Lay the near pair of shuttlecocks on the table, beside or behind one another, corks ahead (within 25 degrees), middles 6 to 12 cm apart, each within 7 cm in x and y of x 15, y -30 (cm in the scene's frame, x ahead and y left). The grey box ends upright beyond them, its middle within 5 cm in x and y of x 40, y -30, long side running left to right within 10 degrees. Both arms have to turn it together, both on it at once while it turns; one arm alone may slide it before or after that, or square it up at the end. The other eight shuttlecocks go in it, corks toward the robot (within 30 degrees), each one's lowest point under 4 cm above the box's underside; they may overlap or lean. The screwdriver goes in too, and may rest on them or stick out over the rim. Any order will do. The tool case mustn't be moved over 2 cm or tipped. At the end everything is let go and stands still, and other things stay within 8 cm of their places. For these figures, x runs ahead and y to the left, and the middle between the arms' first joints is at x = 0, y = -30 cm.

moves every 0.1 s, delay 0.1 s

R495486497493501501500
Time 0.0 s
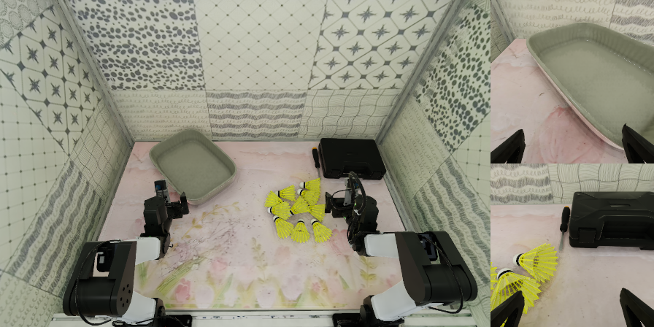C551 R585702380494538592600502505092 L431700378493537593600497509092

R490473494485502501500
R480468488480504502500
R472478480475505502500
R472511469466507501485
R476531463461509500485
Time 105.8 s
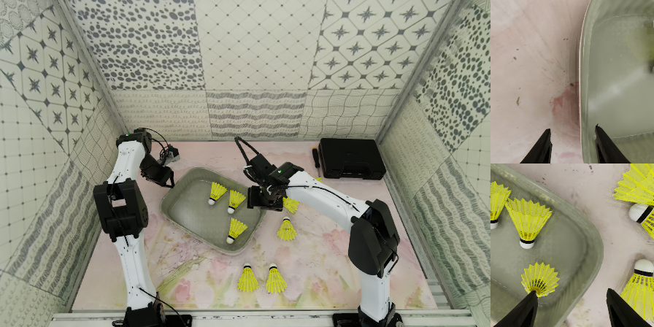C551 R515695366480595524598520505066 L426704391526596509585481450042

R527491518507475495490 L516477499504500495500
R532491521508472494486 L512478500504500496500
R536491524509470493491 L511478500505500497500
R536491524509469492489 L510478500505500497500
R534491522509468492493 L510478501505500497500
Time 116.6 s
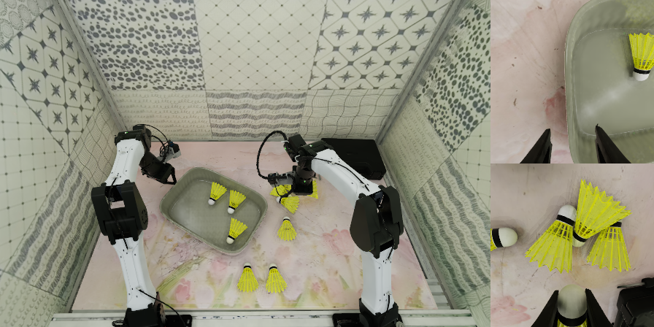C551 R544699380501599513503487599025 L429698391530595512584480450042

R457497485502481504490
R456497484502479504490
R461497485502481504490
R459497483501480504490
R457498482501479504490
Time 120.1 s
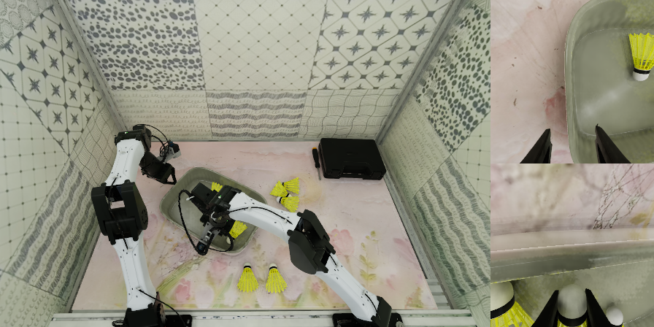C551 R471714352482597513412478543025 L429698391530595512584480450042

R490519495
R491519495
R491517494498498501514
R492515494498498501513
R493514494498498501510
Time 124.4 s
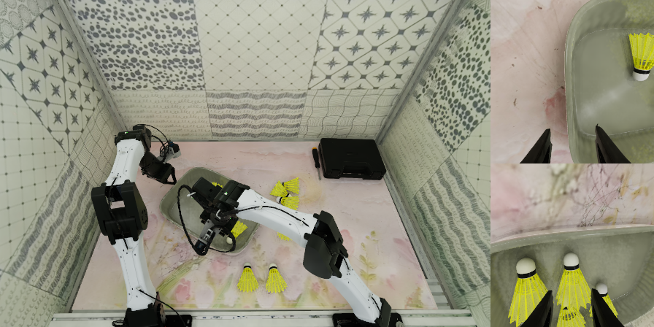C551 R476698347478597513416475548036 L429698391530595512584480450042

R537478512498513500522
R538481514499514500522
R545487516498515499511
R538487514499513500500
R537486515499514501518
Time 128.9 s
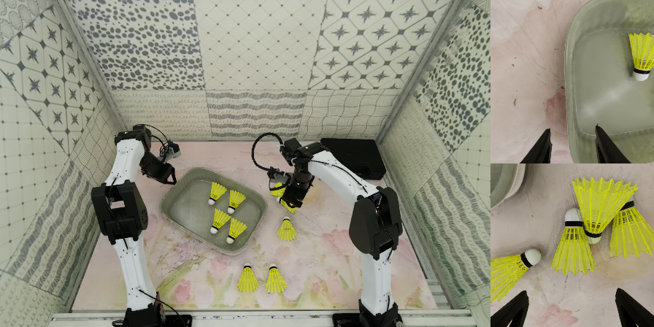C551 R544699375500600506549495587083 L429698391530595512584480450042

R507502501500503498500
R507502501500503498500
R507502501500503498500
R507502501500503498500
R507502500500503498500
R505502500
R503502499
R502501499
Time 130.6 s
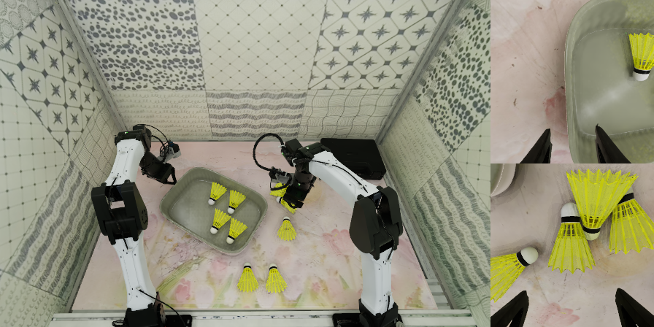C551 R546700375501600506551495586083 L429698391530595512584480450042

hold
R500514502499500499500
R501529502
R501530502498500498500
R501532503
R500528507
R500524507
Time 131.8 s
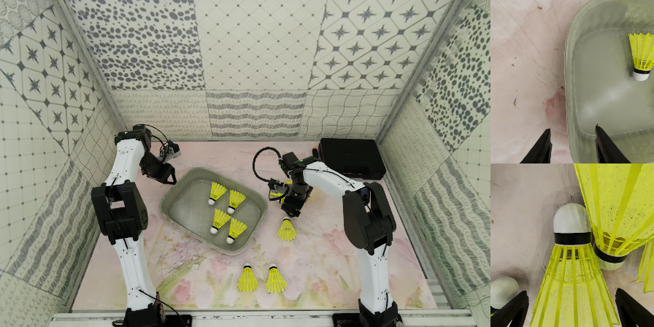C551 R547717375503600504552495586071 L429698391530595512584480450042

R500503502500500500485
R500502502500500500494
R500502502500500500494
R500502502500500500494
R492489495500500500504
R485477489
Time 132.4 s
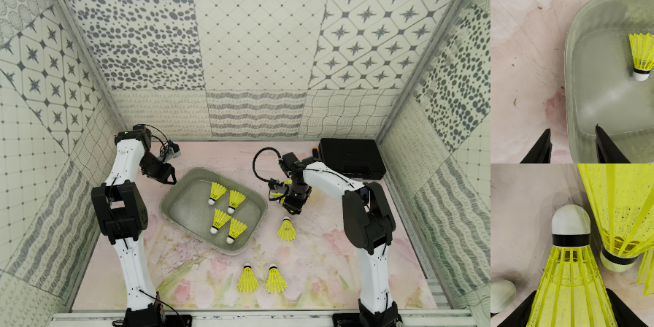C551 R547717375503600504552495585062 L429698391530595512584480450042

R476460481
R468445476
R466434473
R468429471
R482445477
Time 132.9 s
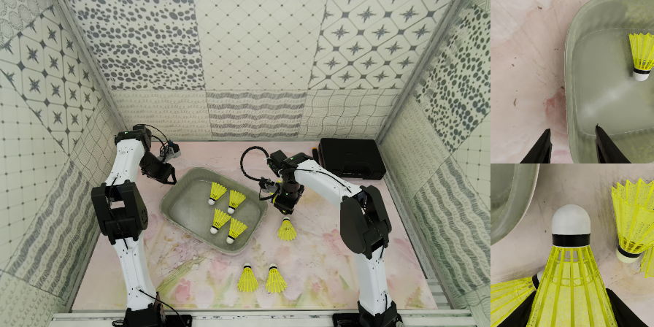C551 R535704369504600504551495586062 L429698391530595512584480450042

R494465482
R504481487
R504486491
R502486494
R501486496
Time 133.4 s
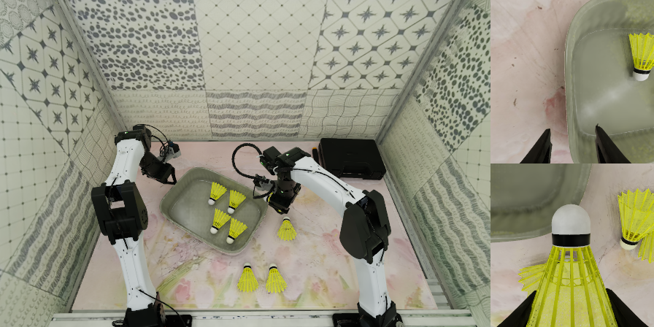C551 R533698366505600502552495586062 L429698391530595512584480450042

R501486497
R501486497
R501486497
R500486497
R500486497
R500486497
R501486497
R500486497
R500486497
R500486497
R500486497
R500486497
R500486498
R500487499
R500491500
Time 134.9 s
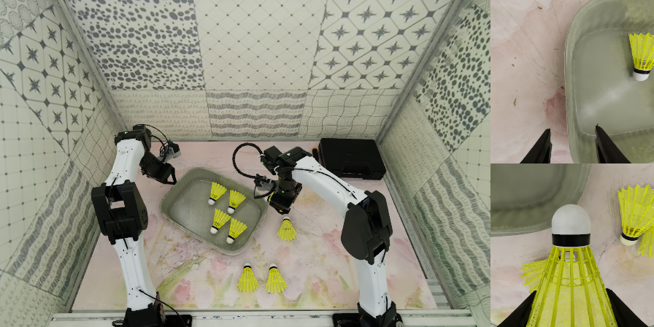C551 R534696365505600503552495585062 L429698391530595512584480450042

R499495501
R499497501
R498497501
R498497501
R492496503503491500500
R487495506504483499500
R483495508505476499500
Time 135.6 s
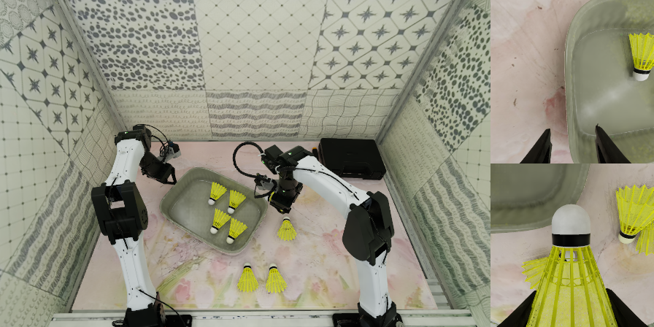C551 R533695365505600504549494587062 L429698391530595512584480450042

R480496508506472498500
R481501508505471497500
R482503509505470496500
R482503510506470495500
R482505510506469495500
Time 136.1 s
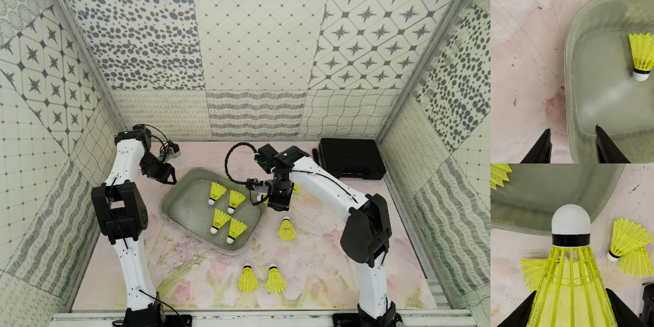C551 R528691367504599512519487597062 L429698391530595512584480450042

R482506510505469494500
R483507510505469494500
R483507511506470493500
R483508510505470492500
R482509509505470491500
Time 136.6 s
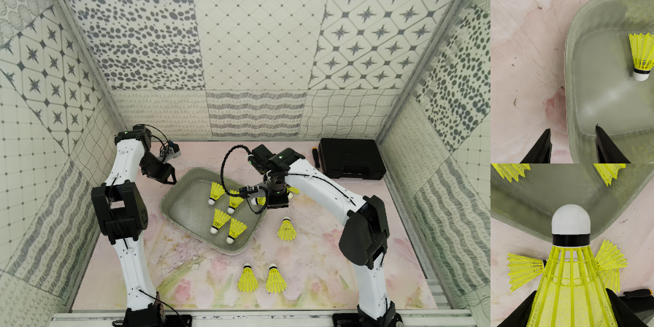C551 R523690369504598521484480597062 L429698391530595512584480450042

R482509509505469491500
R482509510505470491500
R482509510505470490500
R482510511505470489500
R482510510505470489500
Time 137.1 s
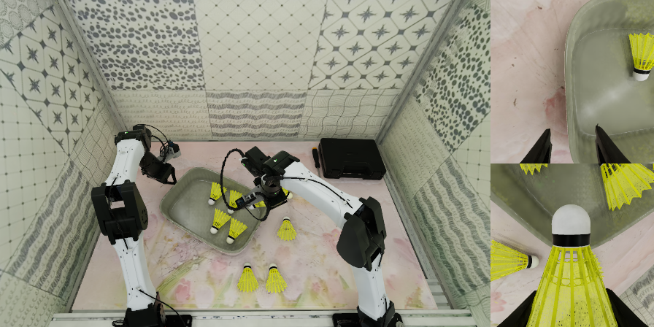C551 R518689370505596528451478584062 L429698391530595512584480450042

R481510510505470489500
R481509510505471488500
R480510511506471488500
R479511511506471487500
R478513511506471487500
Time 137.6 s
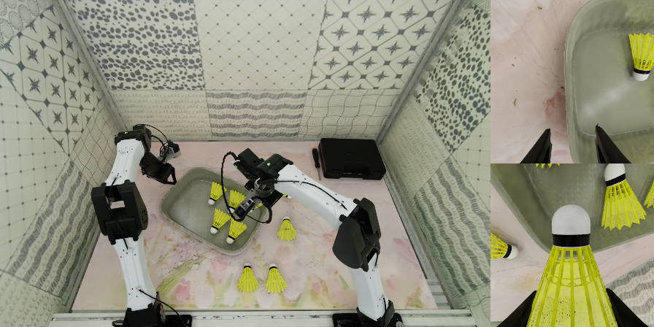C551 R513689372505593536424480562062 L429698391530595512584480450042

R477515511505471486500
R478529511504479489500
R480539510503486492500
R484544508501492495500
R489538506500495496500
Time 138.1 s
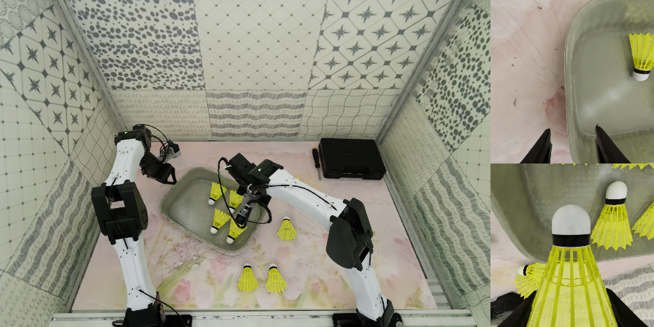C551 R507694374505591541411485543062 L429698391530595512584480450042

R491535504500496497500
R493532503500497498500
R495533502500497497500
R495531501500497497500
R495527501500497497500
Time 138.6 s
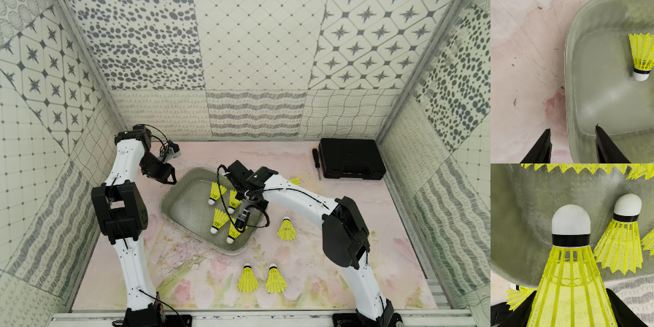C551 R506701375505591542410485542062 L429698391530595512584480450042

R495527501500498497500
R496527501499498497500
R496529500499498497500
R497528499499498497500
R497527499499498497500
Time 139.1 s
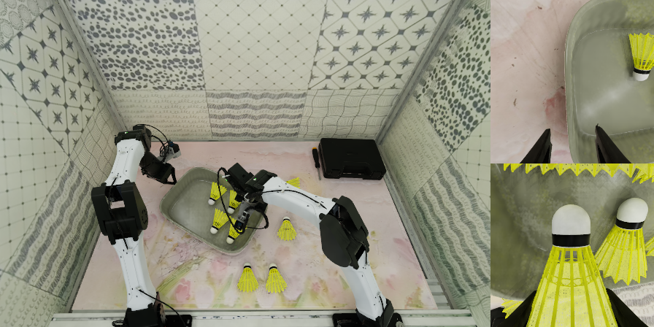C551 R505705375504590542410485542062 L429698391530595512584480450042

R497525499499498497500
R497522499499498497514
R498522499498498496512
R498521498498498496507
R498520498498498496500
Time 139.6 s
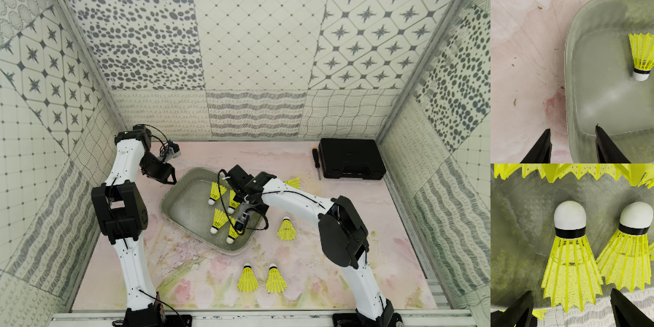C551 R505706375504590543410485542074 L429698391530595512584480450042

R498519498499498497500
R498518498499498497500
R498518498499498497500
R498517498499498497500
R498517498499498496500
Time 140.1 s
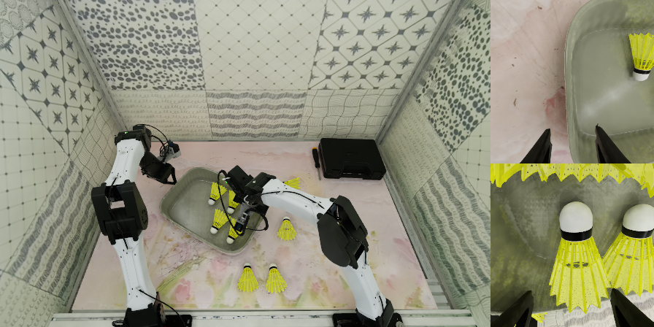C551 R505707376504590543410485542074 L429698391530595512584480450042

R498517498498498496500
R498517498498498496500
R498517498498498497500
R497516499499498497500
R497516499499498497500
R498516499499498497500
R498516498499498497500
R498516498498498497500
R498516498498498497500
R498516498498498497500
R498516499499498497500
R498516499499498497500
R498516499499498497500
R498516498498498497500
R498516498498498497500
R498515498498498497500
R499513498499498497500
R499513499499498497500
R499512499499498497500
R499513498499498497500
R499512499499498497500
R499513499499498497500
R498497491499501499500
R497482483499505502500
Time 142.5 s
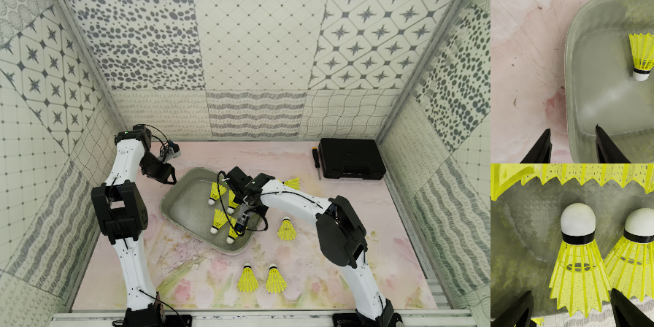C551 R505708375505590542410485541074 L429698391530595512584480450042

R499471480499512507500
R501460480500518511500
R508455488501522515500
R515458493501525517500
R521470497499526518488
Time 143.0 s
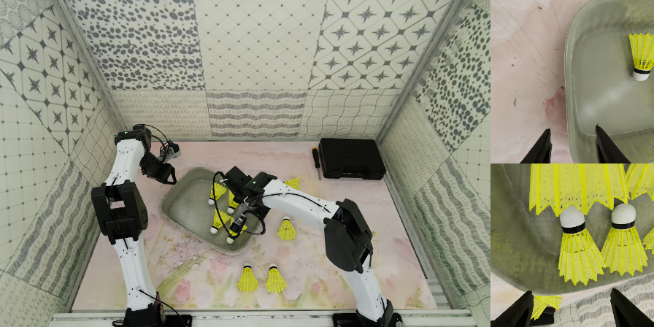C551 R506697369504591542421477556074 L429698391530595512584480450042

R526482499497526517488
R529493503496527517485
R527497505496526517491
R523498505497526518487
R520495507498525519491
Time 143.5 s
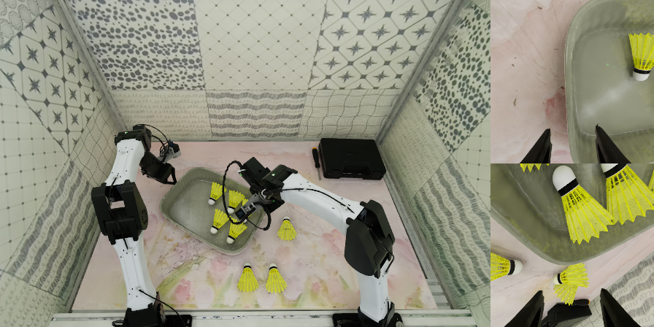C551 R518694370502592538448469579050 L429698391530595512584480450042

R518494509499525520487
R517494510499525520491
R517495510499525520494
R517495510498525520500
R518496510498525520500
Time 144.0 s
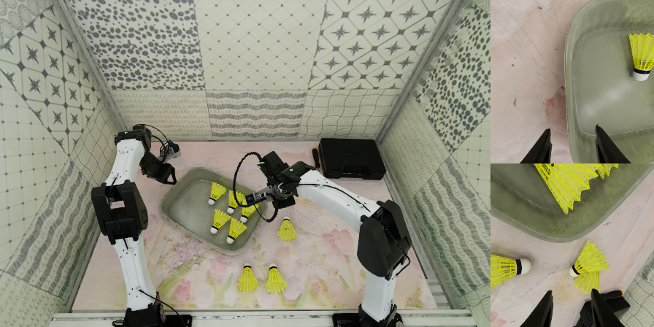C551 R529694373498593536481465592036 L429698391530595512584480450042

R518495511498526520500
R518497512498526520500
R518498513498525520500
R517501514498524520500
R515503514498522518500
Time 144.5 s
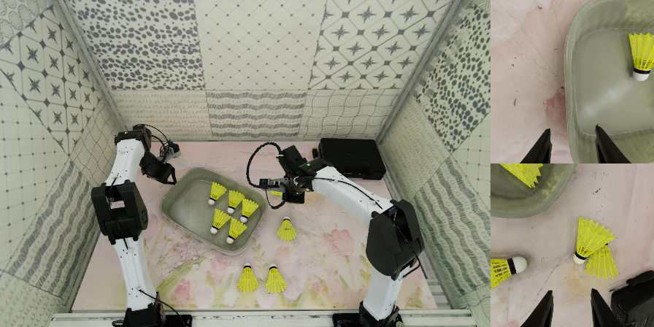C551 R540695378493594533519469593036 L429698391530595512584480450042

R509502512499518516500
R502503511500514514500
R498505509500511512500
R497506509501509510500
R497507510501508509500
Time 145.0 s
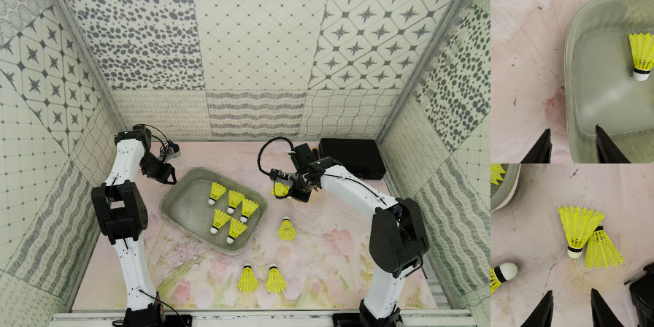C551 R544697380488594533539474588036 L429698391530595512584480450042

R498509509500507508500
R498510509500506508500
R498512509499506507500
R498513508498506506500
R497512507499504505500
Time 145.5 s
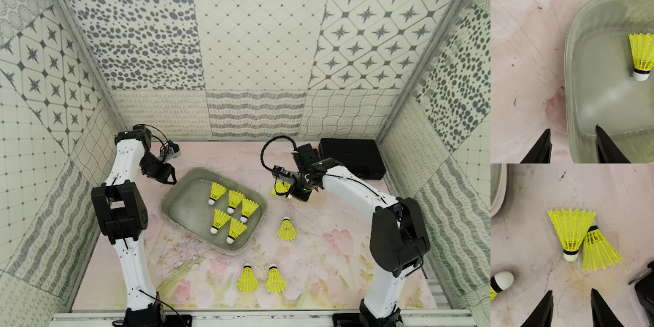C551 R545699382486593535547475585036 L429698391530595512584480450042

R497509506499502504500
R497507505500501504500
R497507505499501504500
R497507504499501504500
R497507504499501503500
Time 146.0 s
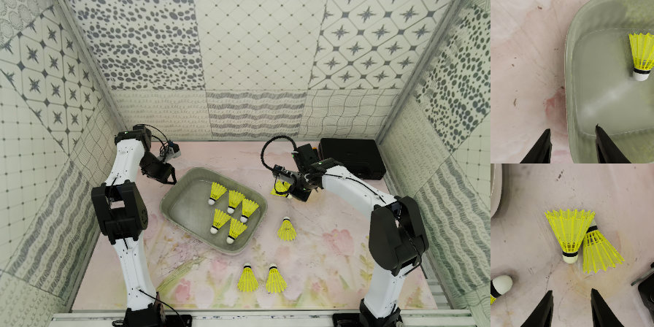C551 R545700383486593534549476584036 L429698391530595512584480450042

R497507504499501503500
R497507504500501503500
R497507504500500503500
R497507504
R497507504
R497507503
R498507503
R497507503
R497507503
R497507503
R497507503
R497506503
R497506503
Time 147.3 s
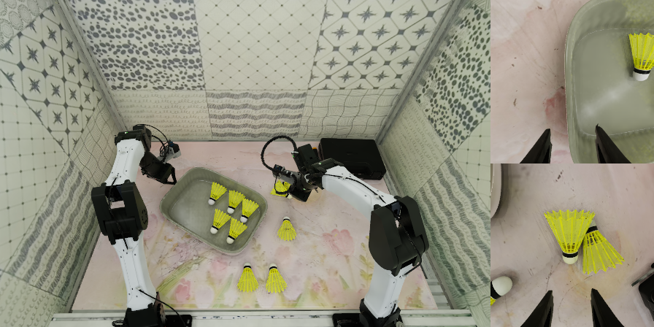C551 R545700383485593535549476584036 L429698391530595512584480450042

R498506503
R499506503
R499506502
R499507502
R499506502
R499506502
R499506502
R498506502
R494519508
R489531514
R488533515
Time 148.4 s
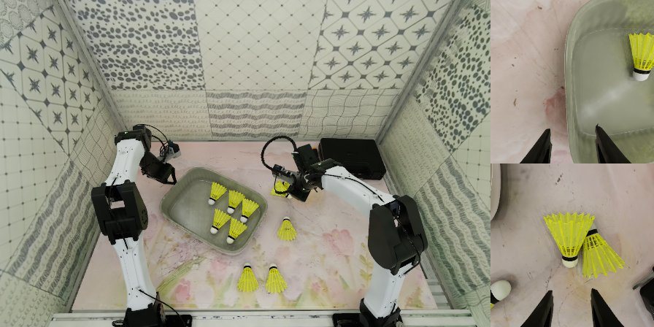C551 R544703385484593535549477584036 L429698391530595512584480450042

R488533516
R489528517502501503500
R490522517503501503500
R491519514502501503500
R492515511
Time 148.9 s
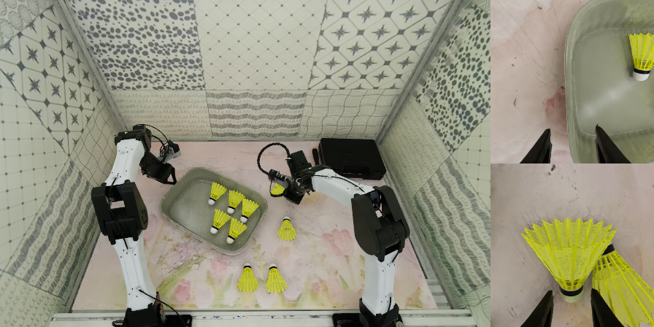C551 R542716389485593533550478584036 L429698391530595512584480450042

R492511509
R493506507
R493502506
R494500505502500502481
R494500504501499502481
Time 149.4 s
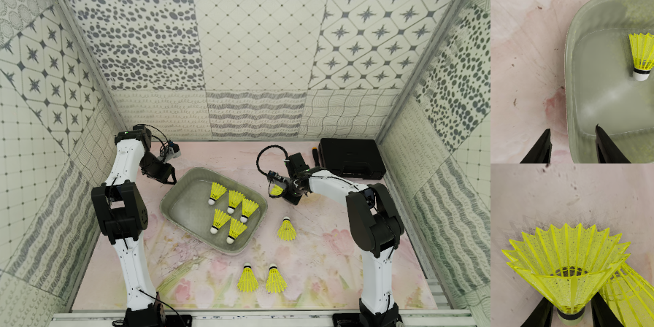C551 R541719390484593534550478584027 L429698391530595512584480450042

R495501503501500501490
R495501503500500501492
R495501503501500501493
R496501503501500501493
R486488499
R477477496
R465461491
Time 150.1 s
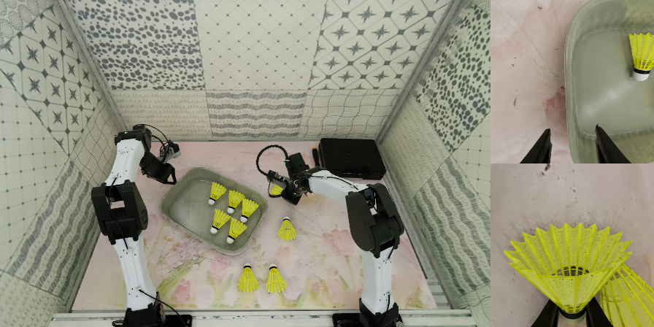C551 R539718390484593533551479584025 L429698391530595512584480450042

R459449489
R459442486
R463440484
R479454488
R493470492500503499490
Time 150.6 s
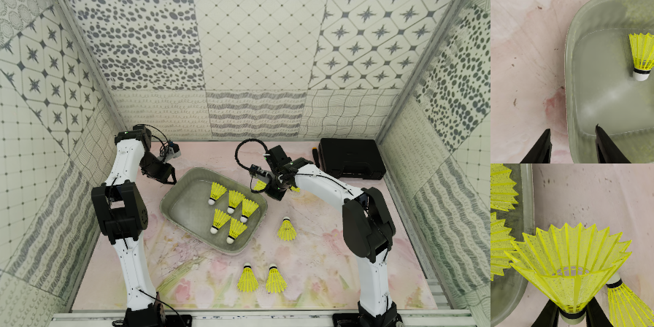C551 R521701386481592534548479585025 L429698391530595512584480450042

R504485494499503498490
R506489497500503498490
R503487501502502500504
R502486503503502501500
R501486504503501501490
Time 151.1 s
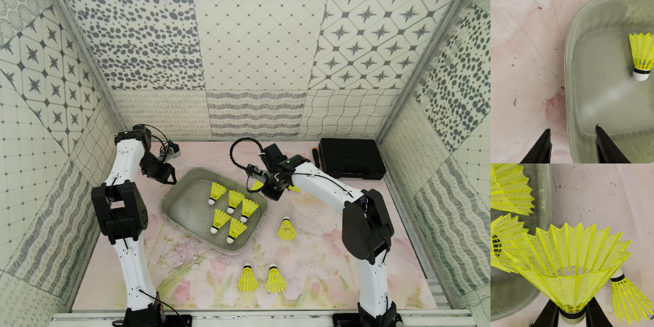C551 R522701384483594531549481585024 L429698391530595512584480450042

R501485504504501501490
R501485504504501501504
R501485504504501501500
R501486504504501501500
R501485504504501501490
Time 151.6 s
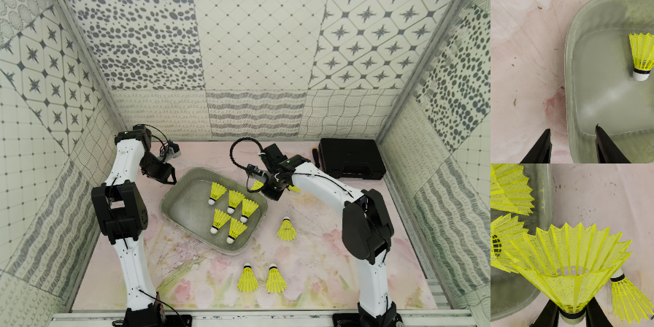C551 R522701384483594531549480585024 L429698391530595512584480450042

R501486503503501501490
R500486503503501501504
R500486503503501501500
R500486504503501501500
R500486504503501501500
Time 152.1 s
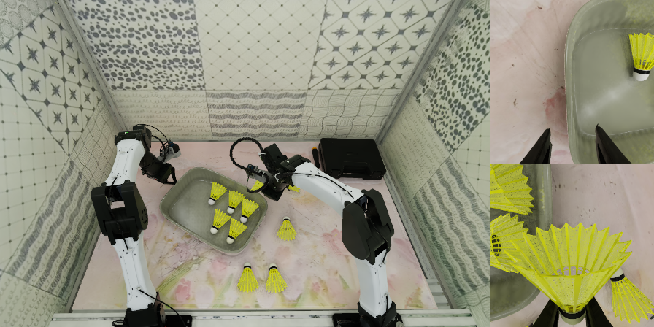C551 R522701384483594531549480585024 L429698391530595512584480450042

R500486504503501501500
R500486503503501501500
R501487503503501501490
R501488503503501501504
R501489503503501501500
R501489503503501501500
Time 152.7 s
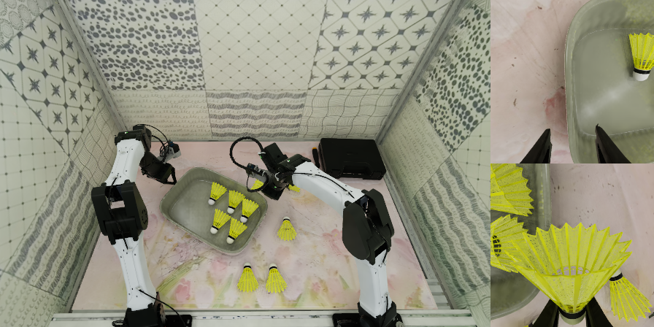C551 R522700384483593532549480585024 L429698391530595512584480450042

R500489502503501501490
R500489502503501501490
R487490495502506504504
R474491488502511506500
R468491485502513508500
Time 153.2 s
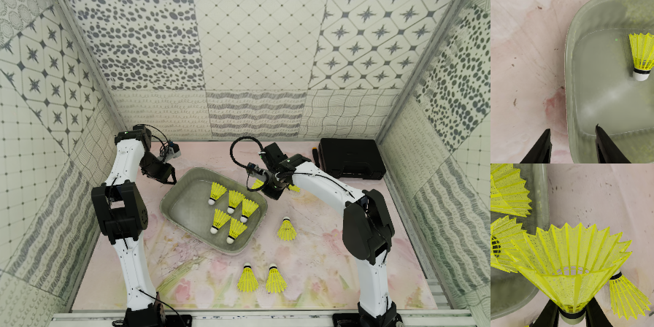C551 R521700383484593533554481582024 L429698391530595512584480450042

R460492480502516510500
R459492481502520512500
R471493487502519510500
R471495488502521511500
R469496487501523512500
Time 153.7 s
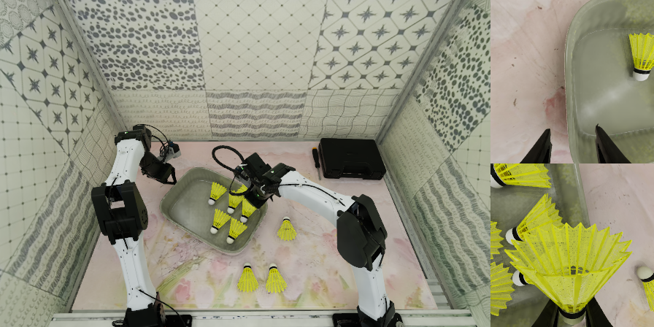C551 R507699375481591535569487571024 L429698391530595512584480450042

R465497485501526514500
R460498482501527515500
R460500484500528516500
R461502487500528516500
R461504489500528516500
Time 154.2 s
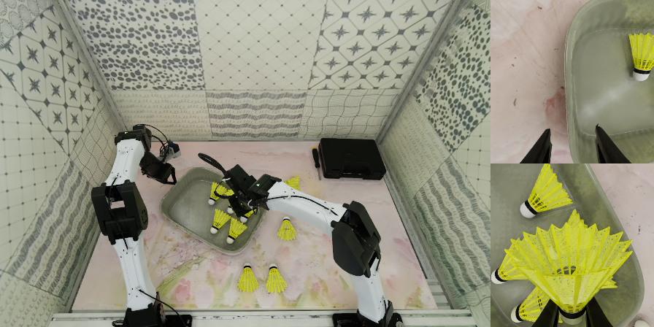C551 R493697366476588541587501549024 L429698391530595512584480450042

R461507488499528516500
R460508486499528516500
R460507485498528517500
R459507485498528517500
R458507485498528517500
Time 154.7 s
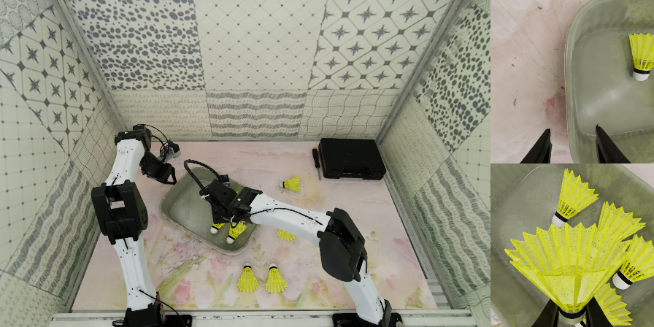C551 R478698358473585546596520520024 L429698391530595512584480450042

R471508492500521511500
R472513493499520510500
R471518495499520509500
R471518497499518508500
R474529501499514506500
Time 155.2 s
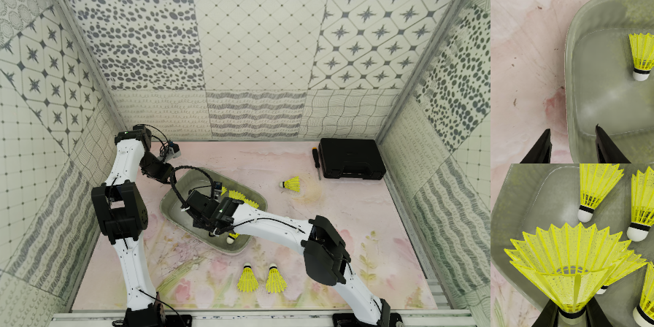C551 R463699355470581551593537497024 L429698391530595512584480450042

R479538507499512504500
R484538514500510503500
R485538518501508502500
R488536521502505501500
R490528520503503501500
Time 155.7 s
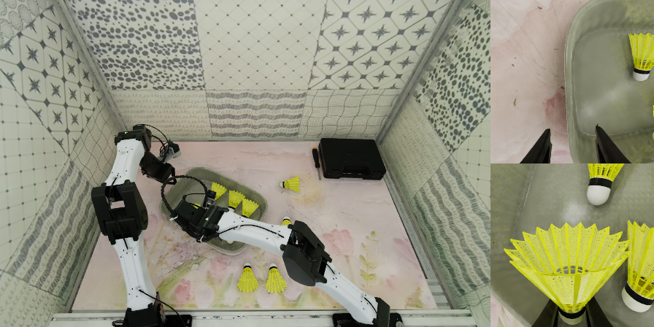C551 R456711356471581550591541487024 L429698391530595512584480450042

R494523519503503500500
R496518515502502499500
R495514511
R498513506502501498514
R501514504501500497514
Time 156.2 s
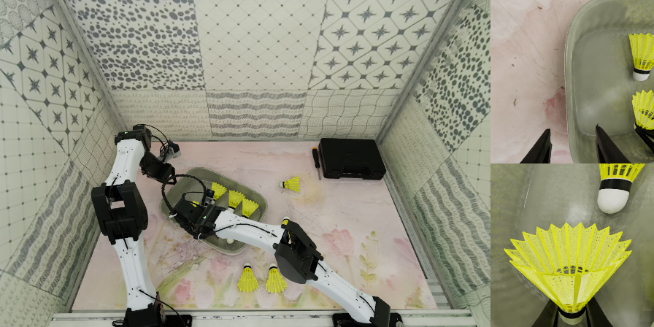C551 R454714360470580552589543486028 L429698391530595512584480450042

R502515503501500497509
R502515503501500497500
R502515503501500497500
R502515503501500497500
R502500502503500499500
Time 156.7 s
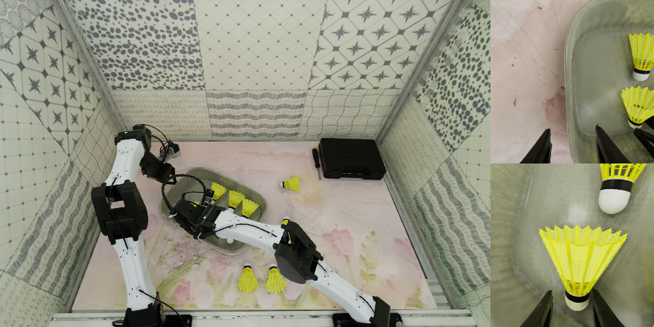C551 R454714361470580552589543486037 L429698391530595512584480450042

R501484500504500501500
R501471499505499503500
R499451499508498507500 L512499500501503499500
R497434499510498511500 L525499501502506498500
R494422500512497515500 L535499501504508497500
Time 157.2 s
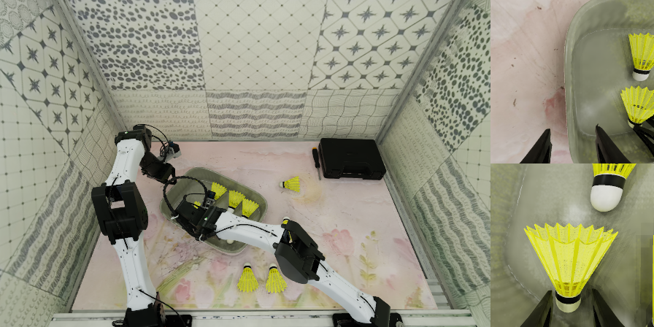C551 R456713360469579553589543487037 L431698391530595512583480449042

R492431501511498514500 L532498501504507497500
R504442499509496507500 L535494503506508496500
R517453498508494501500 L537487506509510494500
R529459496506493496500 L544486506510512493500
R522462498506494498500 L534485504509510494500
